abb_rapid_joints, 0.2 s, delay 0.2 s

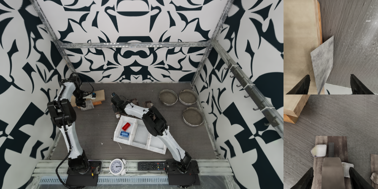R joints 50 141 113 -20 14 13, 441 146 55, 60 34 -72, 50 -87 1, 60. L joints 13 129 117 -75 1 89, 442 407 92, 4 1 -100, -96 -26 -4, 69. Camera -121 -54 897, 63 0 -78, -1 -100 0
T_ROB_R: MoveAbsJ [49.6,140.9,113.1,-19.9,14.1,13.2], vmax, fine, tool0;
T_ROB_R: g_MoveTo 59.5;
T_ROB_L: MoveAbsJ [12.8,128.9,117.0,-74.7,0.8,88.7], vmax, fine, tool0;
T_ROB_L: g_MoveTo 69.0;

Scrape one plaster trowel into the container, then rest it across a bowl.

T_ROB_R: g_MoveTo 59.4;
T_ROB_L: MoveAbsJ [12.9,129.9,117.1,-74.3,0.9,88.8], vmax, fine, tool0;
T_ROB_L: g_MoveTo 69.9;
